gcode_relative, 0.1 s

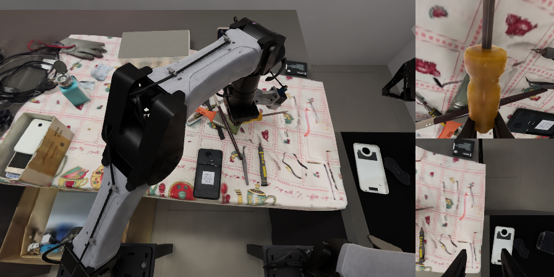R 319 -365 221, 41 1 -91, 0 -100 -1, 41. L 349 -69 54, -3 3 -100, -98 -21 3, 19. Camera 56 -3 551, 43 2 -90, 2 -100 -1

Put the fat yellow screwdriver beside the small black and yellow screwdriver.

T1 G91 G1 X0.0 Y0.0 Z0.0 A0.0 B0.0 C0.0 S42.1
T2 G91 G1 X-8.4 Y-9.8 Z0.5 A-0.1 B0.2 C4.0 S0.0
